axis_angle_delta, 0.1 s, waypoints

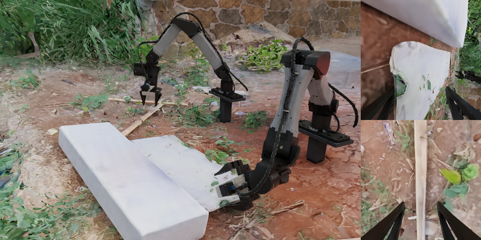R 343 -499 79, 22 21 -95, 77 -63 4, 63. L 433 349 49, 47 -70 -54, 3 -59 80, 93. Camera 905 1028 550, -41 -85 -33, -90 44 0

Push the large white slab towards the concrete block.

right position: 0.0 0.0 -0.1; rotation: -0.86 0.47 -0.18 0.4; gripper: 6.2
left position: -0.5 -0.1 -0.2; rotation: 0.56 -0.66 -0.51 0.4
